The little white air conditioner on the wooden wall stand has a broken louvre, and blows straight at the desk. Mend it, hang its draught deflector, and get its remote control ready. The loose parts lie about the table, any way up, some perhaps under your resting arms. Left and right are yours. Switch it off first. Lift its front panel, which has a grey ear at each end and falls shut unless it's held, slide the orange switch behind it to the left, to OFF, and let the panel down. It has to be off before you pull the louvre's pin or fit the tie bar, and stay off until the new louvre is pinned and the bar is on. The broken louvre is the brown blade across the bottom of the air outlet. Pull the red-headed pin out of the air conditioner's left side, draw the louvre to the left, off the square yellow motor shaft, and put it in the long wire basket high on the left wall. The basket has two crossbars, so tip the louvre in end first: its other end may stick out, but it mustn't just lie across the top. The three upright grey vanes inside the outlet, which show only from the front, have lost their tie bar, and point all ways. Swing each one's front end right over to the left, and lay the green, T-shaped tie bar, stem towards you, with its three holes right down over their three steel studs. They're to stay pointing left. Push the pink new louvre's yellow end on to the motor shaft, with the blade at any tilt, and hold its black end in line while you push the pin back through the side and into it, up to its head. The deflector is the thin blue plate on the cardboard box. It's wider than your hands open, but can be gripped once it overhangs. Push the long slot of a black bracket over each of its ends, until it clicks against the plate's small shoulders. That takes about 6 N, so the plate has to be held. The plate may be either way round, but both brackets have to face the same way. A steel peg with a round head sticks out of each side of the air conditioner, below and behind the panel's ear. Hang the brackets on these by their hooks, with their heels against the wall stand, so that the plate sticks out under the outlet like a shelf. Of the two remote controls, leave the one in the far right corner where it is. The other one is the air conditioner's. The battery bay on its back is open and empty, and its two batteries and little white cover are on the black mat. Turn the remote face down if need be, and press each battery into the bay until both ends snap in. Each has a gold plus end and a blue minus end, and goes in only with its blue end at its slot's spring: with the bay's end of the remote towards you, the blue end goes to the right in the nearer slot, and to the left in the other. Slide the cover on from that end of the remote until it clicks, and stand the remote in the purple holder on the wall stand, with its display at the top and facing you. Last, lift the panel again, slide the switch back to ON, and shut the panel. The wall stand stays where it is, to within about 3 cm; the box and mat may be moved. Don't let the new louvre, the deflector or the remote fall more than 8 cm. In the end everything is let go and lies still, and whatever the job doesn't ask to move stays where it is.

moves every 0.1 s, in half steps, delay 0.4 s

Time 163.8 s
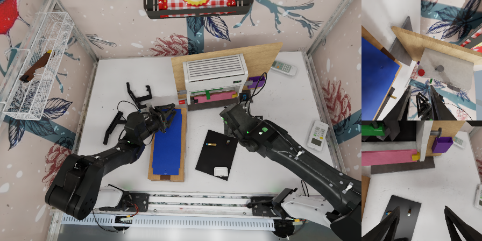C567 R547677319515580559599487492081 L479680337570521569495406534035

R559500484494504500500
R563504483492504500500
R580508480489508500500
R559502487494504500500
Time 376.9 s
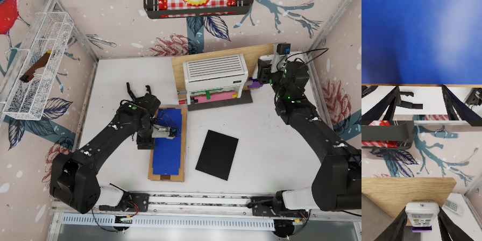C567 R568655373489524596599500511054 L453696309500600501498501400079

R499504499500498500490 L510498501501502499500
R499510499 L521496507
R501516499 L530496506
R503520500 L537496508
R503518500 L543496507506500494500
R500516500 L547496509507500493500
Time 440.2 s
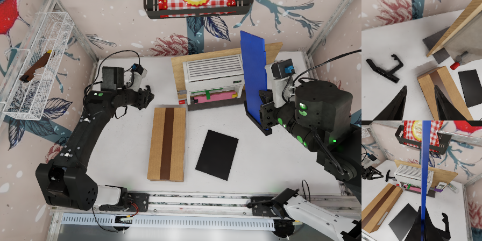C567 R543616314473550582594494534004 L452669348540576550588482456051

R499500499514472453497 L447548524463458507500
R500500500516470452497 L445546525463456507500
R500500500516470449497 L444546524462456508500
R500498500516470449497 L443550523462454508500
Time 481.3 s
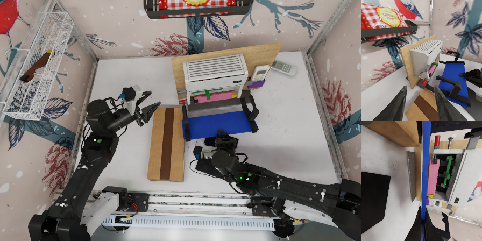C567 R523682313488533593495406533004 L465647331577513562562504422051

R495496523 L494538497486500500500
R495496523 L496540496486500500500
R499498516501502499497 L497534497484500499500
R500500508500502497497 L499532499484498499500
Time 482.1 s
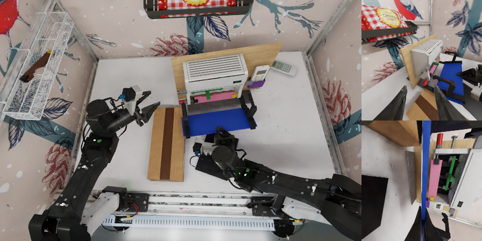C567 R523683317488533593495406533004 L465647331577513562562505422051

R502500507 L499530499484498499500
R502500507 L499530499484500499500
R502500507 L499530499486498498500
R500498506 L499528499487498499500
R499496504 L499528499487500499500
R497496503 L497528497487498499500
L499528499487500499500
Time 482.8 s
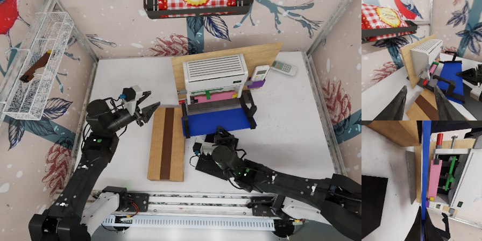C567 R524684317488534593495406533004 L465647331577514562562505422051

L499526499487500499500
L497526497487500499500
L497526497487500499500
L497526497487500499500
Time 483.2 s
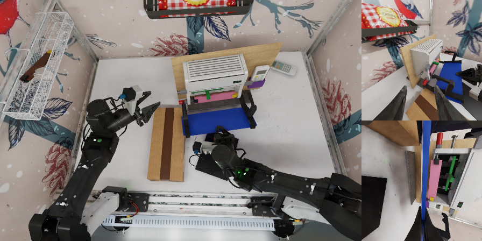C567 R523684317488534593495406533004 L465647331577514562562505422051

L497526497487500499500
L497526497487500499500
L497524497487500499500
L499522499490500499500
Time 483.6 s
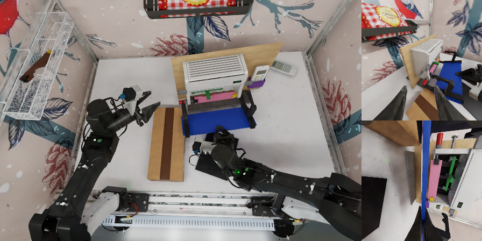C567 R523683318488534593495406533004 L465647332577514562562504422051

L500516497493500499500
L500512497
L500512497
L500510497
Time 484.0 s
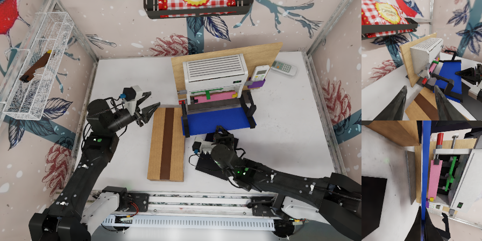C567 R523684317489534593494406534004 L465649332577516562562502422051

L500510497
L500510497
L500510497
L500510497
L500508497
L501504499
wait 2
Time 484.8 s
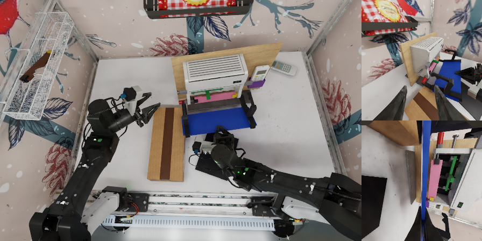C567 R523684317489534593494406534004 L465650331577516562562500422051

hold
R497496511
R496494524501500501497
R497494533
R492494534
R485492530502494504497
R482490527503492506497
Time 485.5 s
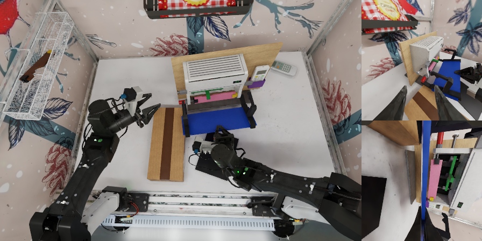C567 R524683320491534594495406534004 L465651331577517561562500422051

R482490522504492507497
R484490520503492506497
R484490520503492506497
R482488522504492507497
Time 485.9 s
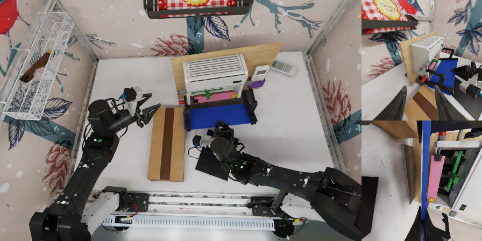C567 R524684324493534594494406534004 L465651331577517561562500422051

R483488517504492507497
R486492509503492506497
R486492503503492506497
R487492502503492506497
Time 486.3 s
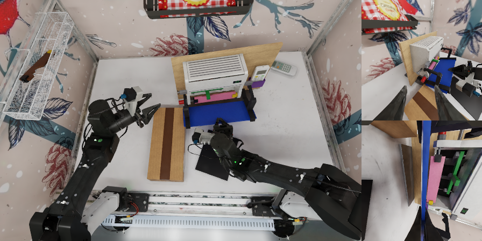C567 R524684327493534594494406534004 L465651331577517561562500422051

R487492502503494506497
R487492502503494506497
R489492503502494504497
R489492503503494506497
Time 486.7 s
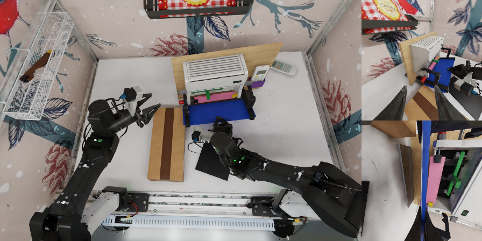C567 R524684327492534594494406534004 L465651331577517561562500422051

R489492503503494506497
R490492502502494504497
R490494502502494504497
R490492502502494504497
R490494502502494504497
R490494502502494504497
R490494502502494504497
R490494502502494504497
R484490502502490507497
R480486503503488511497
R483486503502490510497
R486488503503492508497
R490490507503494506497
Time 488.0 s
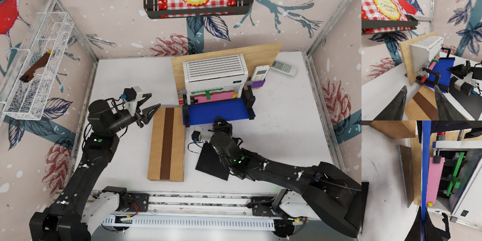C567 R523684328491534594494406534004 L465651331577517561562500422051

R492488512503496506497
R493488519503498506497
R491490521
R489492523503496506497
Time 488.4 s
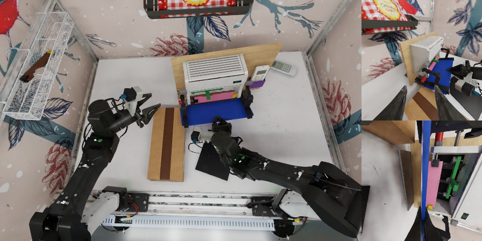C567 R522684328487534593495406534004 L465651331577517561562500422051

R489492523503496503497
R489492517503496503497
R488488516504496504497
R489488514504496504497
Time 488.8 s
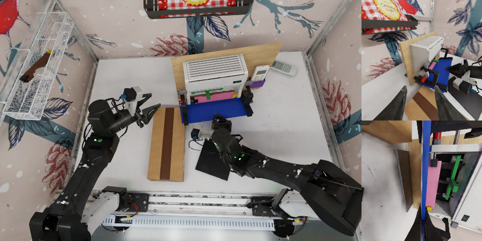C567 R522683331488534593496406534004 L465651331577517561562500422051

R495492511503500503497
R502496507503502500497
R500496503
R501496501
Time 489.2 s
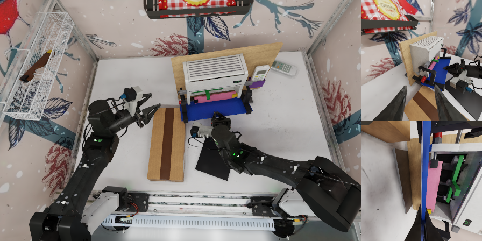C567 R521683333488534593495406533004 L465651331577517561562500422051

R501496501
R501496501
R501496501
R501496501
R501496501
R501496501
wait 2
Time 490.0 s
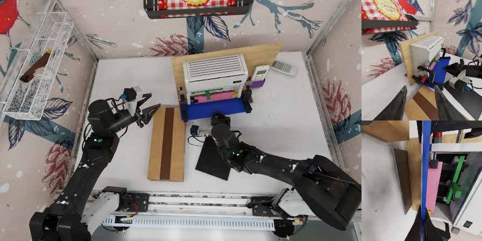C567 R521683334488534593495406533004 L465651331577517561562500422051

hold
hold
R503512497499500499497
R504522496497500497497
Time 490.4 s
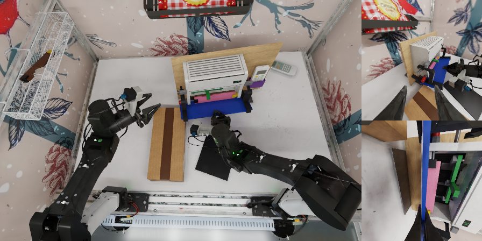C567 R521683334488533594496405532004 L465651331577517561562500422051

R507526496
R507528496
R507526496
R508528494497500494497
R510528496
R510526496
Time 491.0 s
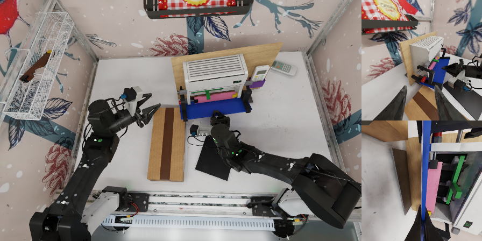C567 R521684334488532594496405532004 L465651331577517561562500422051

R508526494
R508528494
R508530497
R508532497
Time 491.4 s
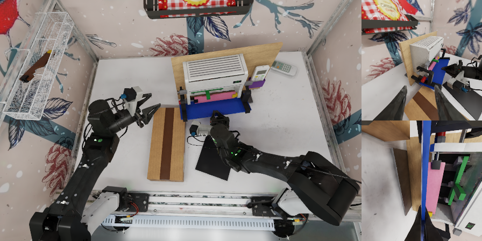C567 R521685335489532594495405532004 L465651331577517561562500422051

R507524498496500499497
R504518501
R504518501
R504518501
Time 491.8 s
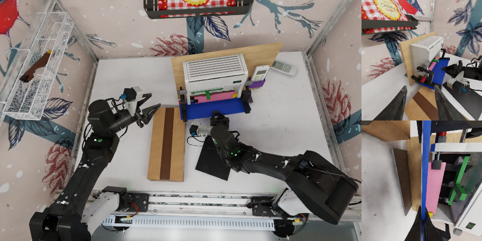C567 R521685335489531594495405531004 L465651331577517561562500422051

R504518501
R504518501
R504518501
R504518501
R504518501
R504518501
R504518501
R504518501
R504518501
R504518501
R504518501
R504520501
R506524503
R506526503
R507530504493500499497
R509532503493500499497
R509534503490498499497
R509534503490498499497
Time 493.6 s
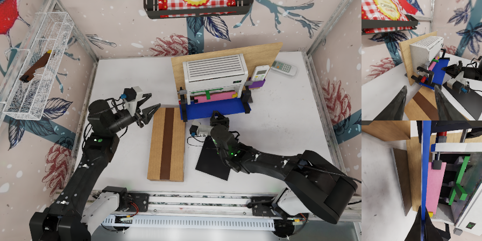C567 R521686335489531595496405530004 L465651331577517561562500422051

R510534501490498499497
R510534501490498499497
R510534501490498499497
R507524501493498499497
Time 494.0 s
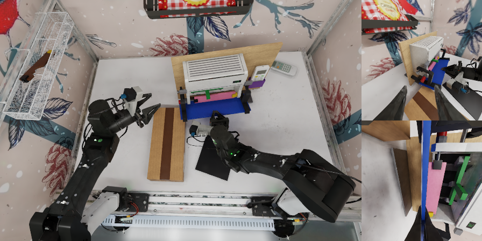C567 R521686335489530595496405530004 L465651331577517561562500422051

R506514500496498499497
R506514500
R506514500
R506514500
R506514500
R506514500
R506514500
R506514500
R506514500
R506514500
R506514500
R506514500
R506514500
R506514500
R506508497493498499497
R506502494490500499497
R505498491487500499497
R504494490486498498497
R501492490489498500497
R498496493493498502497
R498504496493498502497
R497506497494498503497
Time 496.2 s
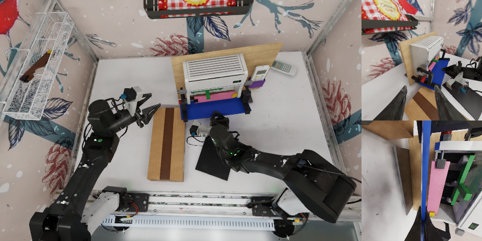C567 R521686335490534594494406533004 L465651331577517561562500422051

R497508497494498503497
R497508500
R497510500
R497510500
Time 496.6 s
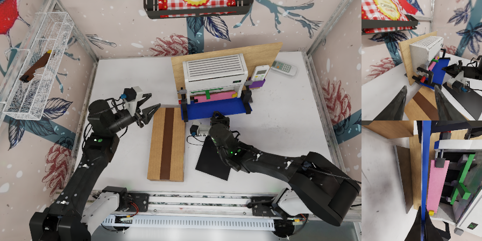C567 R522686334491535593494406535004 L465651331577517561562500422051

R494508500
R494506500497496503497
R494504500
R494504500
R494504500
R494504500
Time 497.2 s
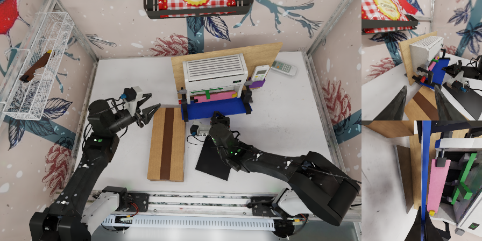C567 R522686335491535593494406535004 L465651331577517561562500422051

R494504500
R496504499
R496502499
R496502499
R496502499
R499502499
hold
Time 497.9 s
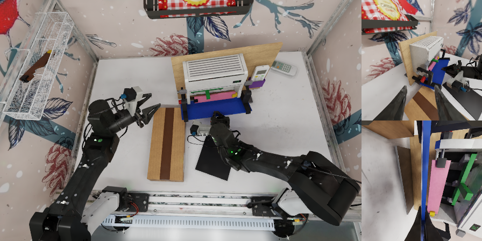C567 R522686335490536593495407535004 L465651331577517561562500422051

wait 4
R499502499500500500522
R499502499499500499522
R499504499499500499516
R501512496496500496500
R504516493494500494500
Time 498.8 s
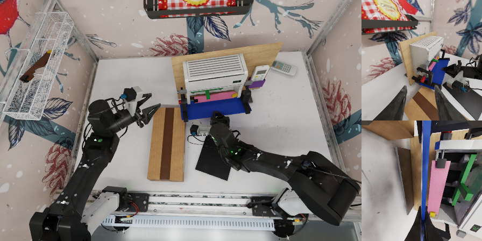C567 R521686335489535593495407535008 L465651331577517561562500422051

R504516493494500494500
R504516493494500494500
R504516493494500494500
R504516493494500494500
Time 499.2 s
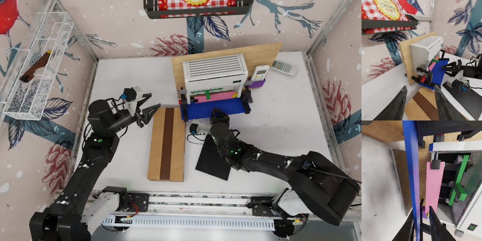C567 R521685335489534593497406534024 L465651331577517561562500422051

R506516494494500494500
R506516494494500494500
R506516494494500494500
R506516494494500494500
R506514494494500494500
R504514496496500493500
R504512496497500494500
R504512496497500494500
R504512496497500494500
R506512497497500494500
R506512497497500494500
R506512497497500494500
R504512496497500494500
R504512496497500494500
R504512496497500494500
R506512497497500494500
R506502476497500494500 L500500500500500500460
R510494454 L500500500500500500460
R514486439 L500500500500500500467
R518484432 L500500500500500500488
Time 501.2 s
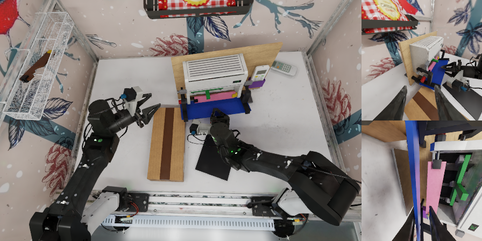C567 R521685335489534593497406534025 L465651331577517561562500422051

R520492441496506502500
R520496450496510507500
R519502466496514518500 L519506518
R516504474498516528500 L539512534503498500500
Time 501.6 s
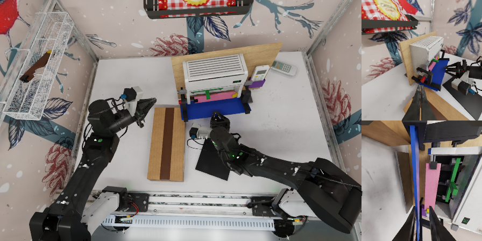C567 R520682329487534593496406534025 L465651331577517561562500422000

R515504484498518537500 L555520550
R510502487498516542500 L558512555507496498500
R510500490501512534500 L537490546513494495500
R505494491502512538500 L532472544515494495500
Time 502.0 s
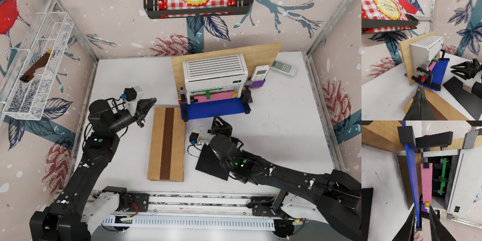C567 R520678323487532594506406533025 L467653333577518561562498422000

R504492493502512541500 L531462543517494494500
R504492493502512535500 L529462536515498495500
R504490493502512538500 L526470533513498495500
R504492493502512541500 L525472532511498494500
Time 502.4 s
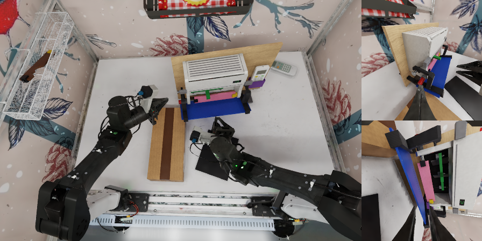C567 R521678322487531594524409533025 L474661338577522560562496422000

R504494493501510534500 L522470526511498494500
R504492493502510538500 L515470519510498496500
R503492491501512542500 L509466514510498496500
R503488491503512549500 L507466513510498496500
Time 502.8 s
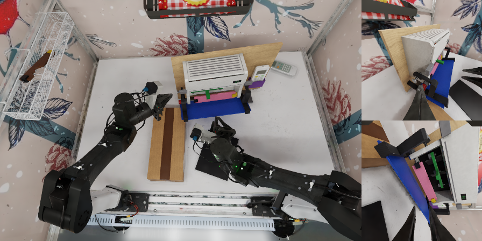C567 R520677322487528595541414531025 L478660342577520561562498422000

R503488491503512552500 L506468511510500496500
R503492491501512548500 L507470510510500496500
R501496493500512547500 L507470510510500496500
R501498493501510540500 L504470510508500497500
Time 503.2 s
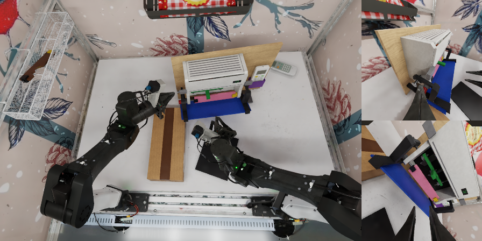C567 R519675322486525596558424529025 L480660343577519561563498422000

R503498494501508534500 L506472508508500497500
R503502494501506525500 L506472508508500497500
R506506494499504518500 L506474508508500497500
R506510494499504516500 L506474508508500497500
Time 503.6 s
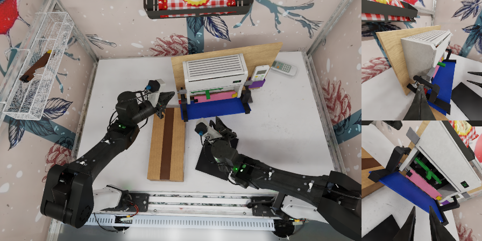C567 R518673322486522597575438525025 L480660343577519561563498422000

R506510494499504513500 L506474508508500497500
R506512494499502507500 L504478507507500498500
R504514496 L503484506506500500500
R504514496 L503486506
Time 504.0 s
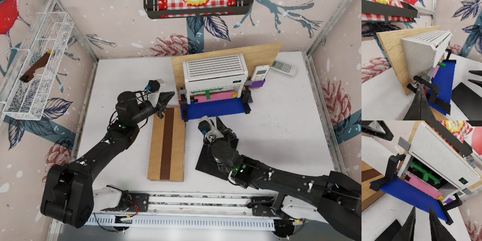C567 R518672322486520597582447523025 L480660343577519561563498422000

R504514496 L503486506
R504514496 L503486506
R504514496 L503486506
R504516496 L503486506
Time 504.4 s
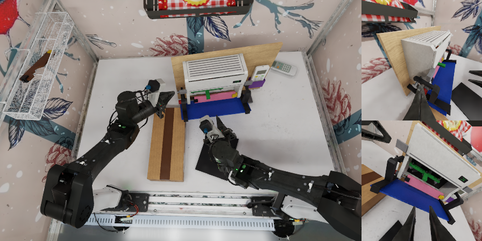C567 R518672322485519597584450522025 L480660343577518561563498422000

R504516496 L503486506
R504516496 L502488504
R506516497 L503494503
R506516494
R504514496
R503510497
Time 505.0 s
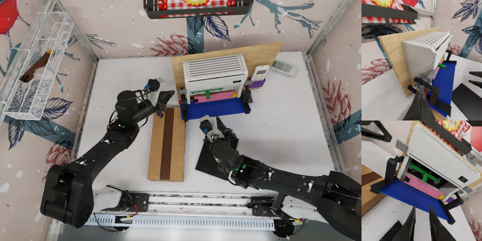C567 R518671322485519597584450522025 L480658344577517562563499422000

R503510497
R503510497
R503510497
R503510497
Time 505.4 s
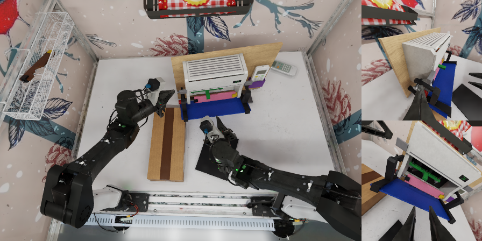C567 R518672321486519597584450522025 L480658344577517562563499422000

R503510497
R503508497
R503504497
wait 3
R499494499499502513476 L512500511
R497490497501504525476 L523500522501500499500
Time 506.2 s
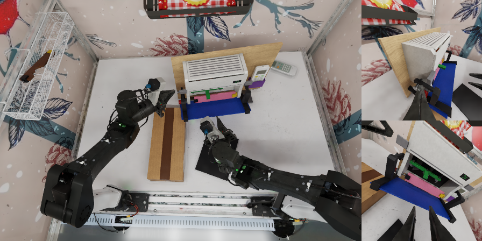C567 R518673321486520597583450523025 L480658344577517562563499422000

R494486497500508538491 L530504529
R494484497501508545500 L529506530
R496484499500510552500 L525504523
R494482500500510555500 L520500519
R493484499499508557500 L514502502
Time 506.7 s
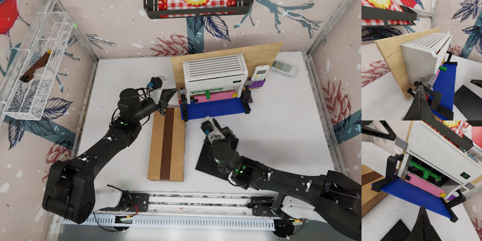C567 R518673321485519597588457522000 L484658347577517561562500421000

R493484499500508558500 L507506490
R493484499499508559500 L504508476
R493484499499506559500 L501512465
R493484499499506559500 L502514452493500499500
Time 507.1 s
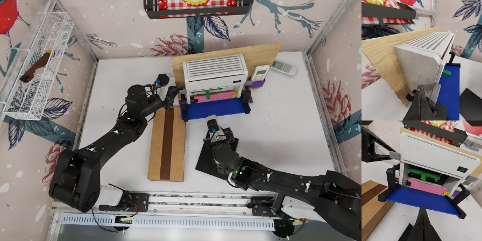C567 R517671320485516598596481518000 L488659350577517561562501421000

R493484499499506559500 L503508442491502497500
R493486499497506558500 L503498439493504499500
R493486499497504558500 L504496438493504499500
R493486499497504558500 L506496439490504499500
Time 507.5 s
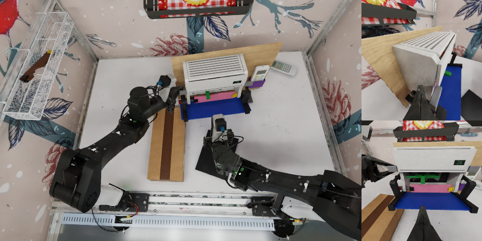C567 R516668320485511598599509514000 L488661348576517563564502423000

R493484499497504558500 L507498440490504499500
R491486497497504558500 L508492445490506499500
R491484497499502557500 L511486447490508499500
R490484499499502557500 L512496456489510500500
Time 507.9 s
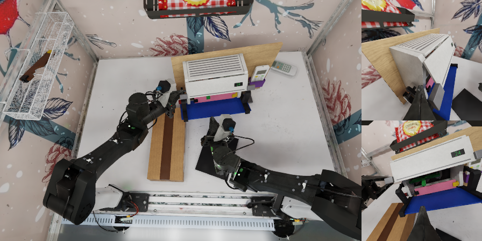C567 R515666320485508598592537511000 L488657342575515565565503424000

R492482500497502558500 L513506463489510500500
R492482500497502558500 L515512467489512500500
R490482499497500558500 L516512468490512499500
R489482500497500558500 L516510468490514499500
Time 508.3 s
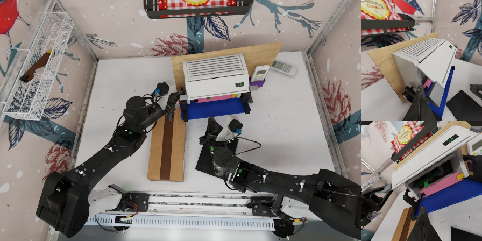C567 R513664319485505599578562509000 L488652339573514567567503426000

R487480499499500557500 L516510468490514499500
R487480499499500557500 L516510468490514499500
R486478500499498557500 L516510468490514499500
R487474502499498559500 L516510468490514499500
